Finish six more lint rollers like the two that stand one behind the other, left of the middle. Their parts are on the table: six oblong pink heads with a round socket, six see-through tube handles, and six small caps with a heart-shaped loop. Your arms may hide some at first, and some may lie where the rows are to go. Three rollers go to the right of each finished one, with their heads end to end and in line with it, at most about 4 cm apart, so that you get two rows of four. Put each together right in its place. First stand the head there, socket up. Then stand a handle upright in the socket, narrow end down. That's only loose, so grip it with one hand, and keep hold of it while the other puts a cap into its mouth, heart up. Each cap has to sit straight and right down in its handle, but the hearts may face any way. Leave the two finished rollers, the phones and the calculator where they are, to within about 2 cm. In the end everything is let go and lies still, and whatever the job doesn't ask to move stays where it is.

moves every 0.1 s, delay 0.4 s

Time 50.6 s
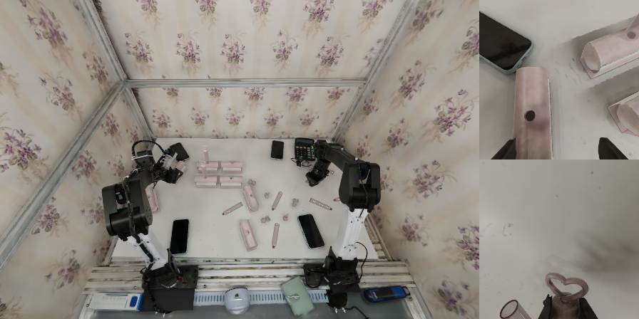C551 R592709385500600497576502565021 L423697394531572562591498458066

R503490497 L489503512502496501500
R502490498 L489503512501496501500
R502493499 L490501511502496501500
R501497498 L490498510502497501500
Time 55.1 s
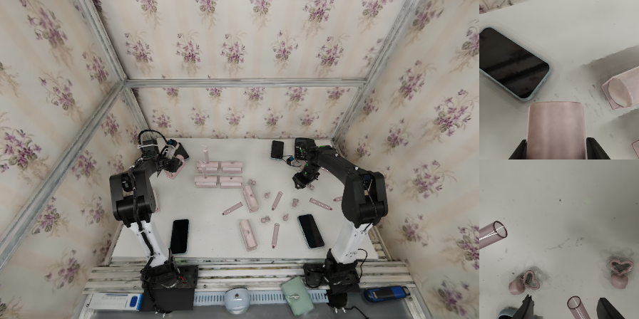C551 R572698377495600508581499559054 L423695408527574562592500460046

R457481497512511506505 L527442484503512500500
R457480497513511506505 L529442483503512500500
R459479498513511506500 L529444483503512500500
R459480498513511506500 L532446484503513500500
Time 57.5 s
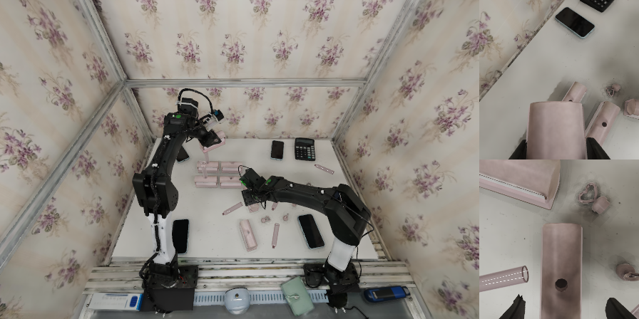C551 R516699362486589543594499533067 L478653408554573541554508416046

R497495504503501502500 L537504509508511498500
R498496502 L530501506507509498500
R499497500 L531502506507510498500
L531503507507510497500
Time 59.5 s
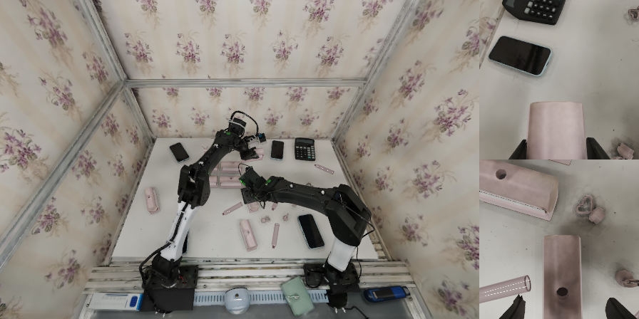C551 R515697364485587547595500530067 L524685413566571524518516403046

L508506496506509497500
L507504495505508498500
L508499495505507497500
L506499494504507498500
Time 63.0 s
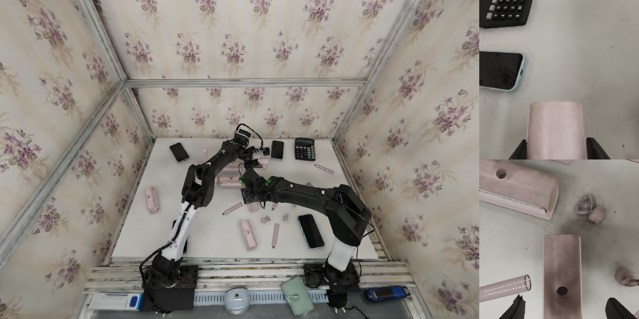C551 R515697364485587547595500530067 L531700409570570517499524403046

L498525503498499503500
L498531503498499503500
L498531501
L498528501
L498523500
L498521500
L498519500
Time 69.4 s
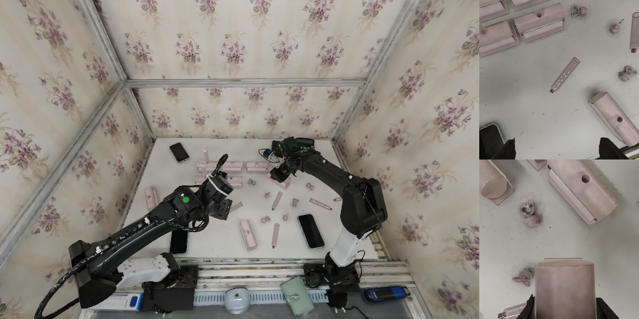C551 R542687384474591533566492575046 L483667334516586549594501467067

R504498511500477503500 L506527483509474501500
R502500512500477503500 L509526486510476501500
R501502511500477504500 L510525489511477500500
R499502511500477504500 L512524491512479500500
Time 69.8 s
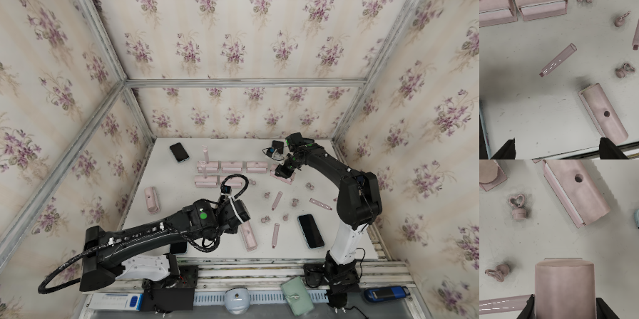C551 R547689391469591529552491585046 L489674324508586551599501484067

R497503511500478504500 L517521494513481499500
R495503510500479505500 L521518496513482499500
R493503508499480505500 L522514499513484498500
R491502505499482505500 L518511501512487499500
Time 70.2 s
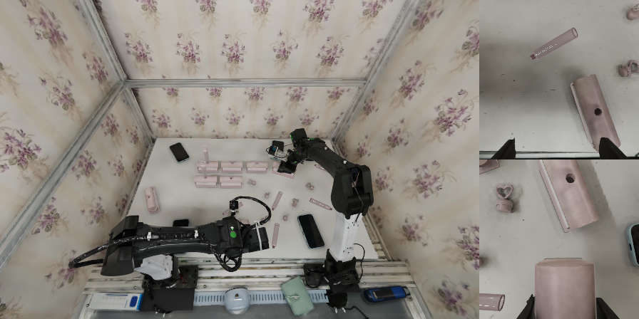C551 R550692399464590524536490593046 L496685316497583555600502502067

R490500502498485505500 L512507502511490500500
R490498498498487505500 L508503503510492501500
R490496497497489505500 L506501503509494502500
R492494494497491504500 L501498504508496503500
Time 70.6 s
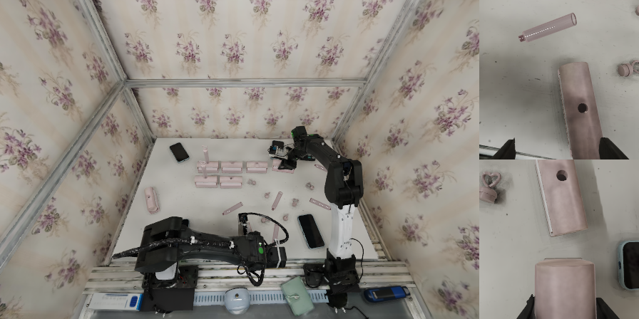C551 R551697406459589520519487597046 L505695313489580559599501517067

R492494493496493504500 L498497504507497505500
R492494492496494504500 L497496504507497505500
R491494493496494505500 L497497504507498506500
R492494493496494505500 L495497503507498507500
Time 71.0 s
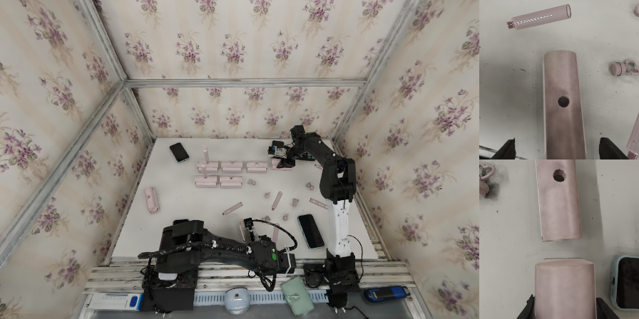C551 R550700410456588517508486599046 L511699312486578561597497525067

R492494492496495504500 L494497503507499508500
R492494492496495504500 L495496503506499508500
R493492490496496504500 L491494504506500508500
R493491489495497504500 L488492505506500508500
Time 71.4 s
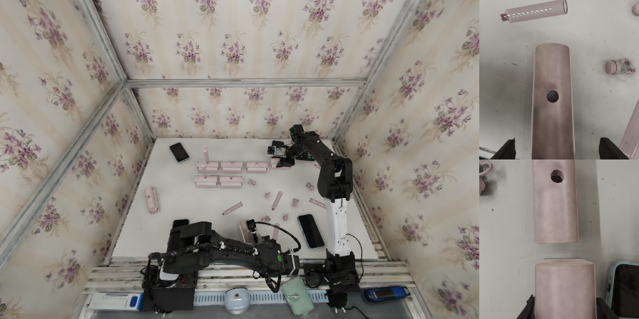C551 R549701412455588515504485599046 L514701312486577562596495528067

R494491488495498504500 L487491505506500508500
R494490489495498504500 L487491505506500509500
R494491488495498504500 L487491505506501509500
R494491488496498504500 L487491505506501509500
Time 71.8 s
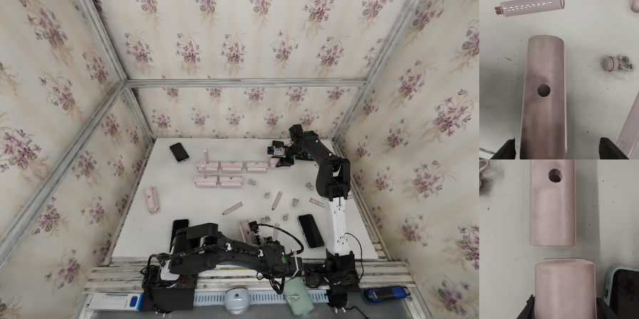C551 R549702413454588514501485599046 L516703311485577562595495530067

R495492489496499503500 L487492504505501508500
R496493492497499502500 L489494502503500507500
R498494495 L492496501502500505500
R498494498 L494498501501500503500
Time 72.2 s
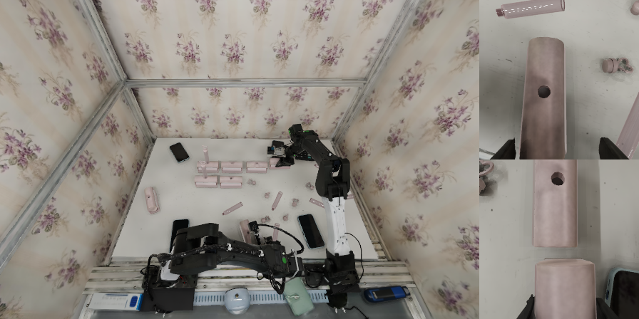C551 R548701413453588513500486599046 L515703312484576563595495530067

R499495500 L497499500
R499496501
R499496501
R500496502
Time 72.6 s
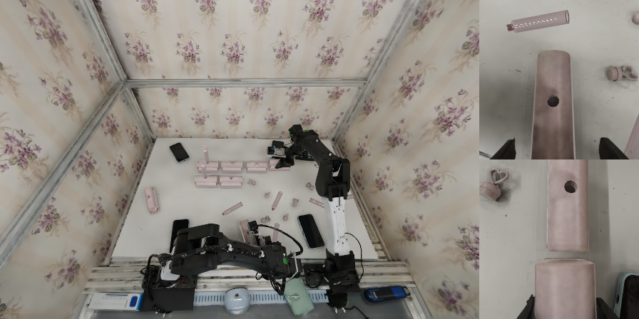C551 R547701410451587509499490599046 L513701313480573566596499529067

R500496502
R500496502
R500496501
R500497501
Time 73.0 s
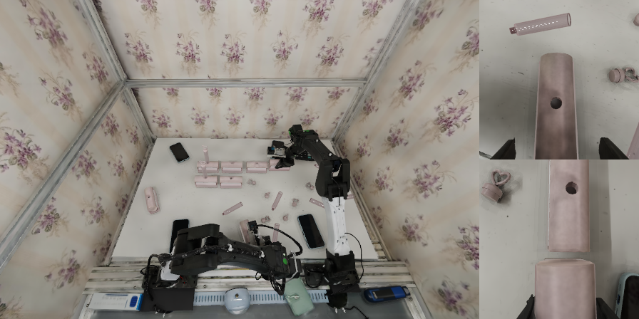C551 R547701410451587508499490599046 L513700313480572566596500529067

R501497501
R501497501
R501497501
R500497501
R500497501
R500497501
R501497501
R501498501
R500498501
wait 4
R500508500501500501500 L498505505
R500515501502501501500 L496510511
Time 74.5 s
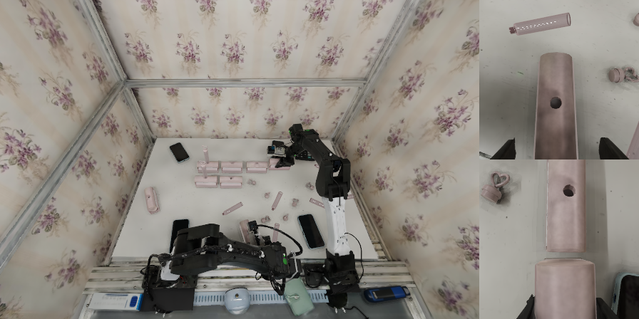C551 R547700410451587509499489599046 L513701313480572566596500529067

R500521500 L494516518
R499525500 L496518523
R499522502 L498516524
R499520501 L501513521
R499516500 L503509517
R499515498 L504507514
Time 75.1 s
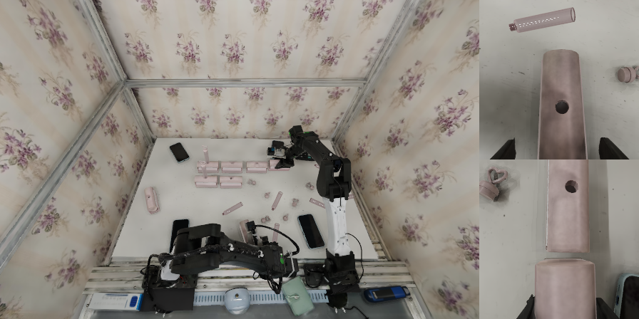C551 R547702410451586511499487599046 L510705314479572566596502529067

R500514497498500501530 L503503512502501499495
R500513497498500501530 L503500509502501500495
R500514496497500500519 L502499508502501500490
R500514495497500500500 L500499507502501501490
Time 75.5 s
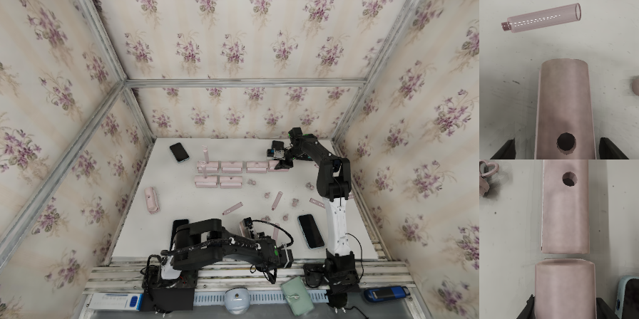C551 R547704411450586513499485599046 L509710319479573565595501530067

R500512495497500500500 L500499507502500501493
R500511496497500500500 L499498507
R499507498 L500498506
R499505499 L500498505
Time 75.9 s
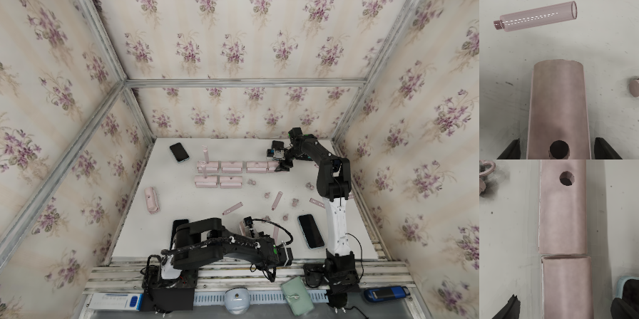C551 R547705412450586514499484599075 L510711320481574565596500529057

R499505499 L501499503
R500505500 L501500501501501500495
R500505501 L501500501501500500495
R499490503502500501500 L501500500500500500490
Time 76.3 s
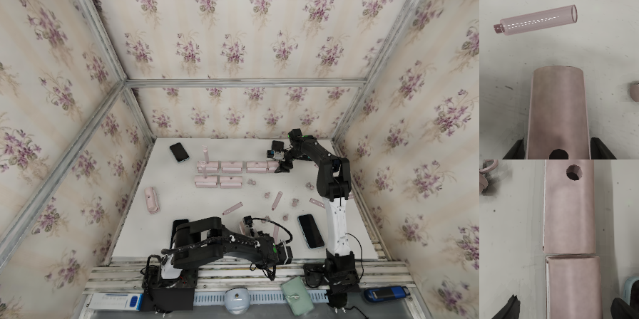C551 R547706411451586512499485599075 L509711321480573565596500529053

R499475505505500501500 L501501500500500500490
R499472506506500501500 L501501499500500500490
R499466507508500501500 L501501499499500500495
R500459507509500501500 L501501499499500500495
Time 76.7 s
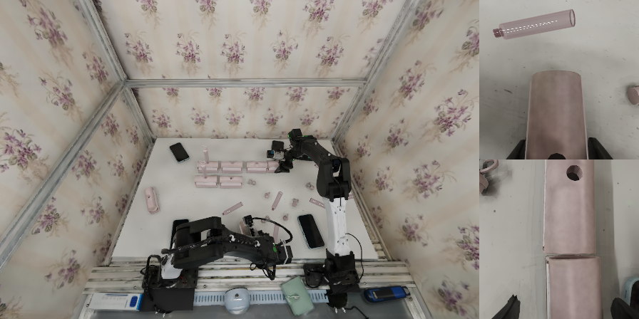C551 R547706411450586512499485599075 L509710322480572566596500529047

R500454507510500502500 L500486499499500500495
R500451507511500502500 L500471499499500500505
R500456506510500502500 L500465499
R502462504506505501500 L501460501498506500500
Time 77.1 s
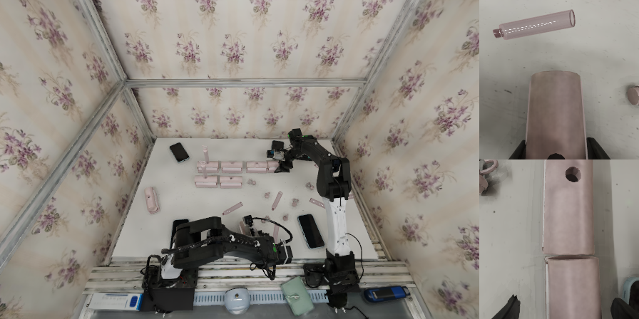C551 R547706411450586513499485599075 L509710322480572566596500529046

R504467502503510501500 L500458503496512501500
R507470500500516502500 L506461512494518502500
R511473498499521502500 L513465520493522503500
R516476497498525501495 L522475528492525502500
